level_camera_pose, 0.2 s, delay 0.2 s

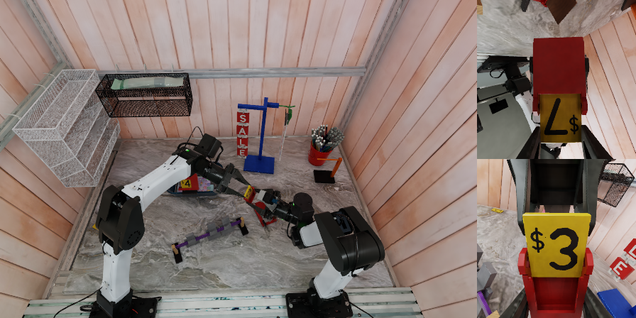R 49 740 434, -87 6 48, 44 -34 83, 50. L 18 676 425, 86 42 -29, 44 -34 83, 39. Camera 893, 0 77 64, 100 0 0
R512685359413506548544466583050 L505669356586542471544466583039

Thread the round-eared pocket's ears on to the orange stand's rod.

R512685359413506548544466583044 L505670356586542471544467583034
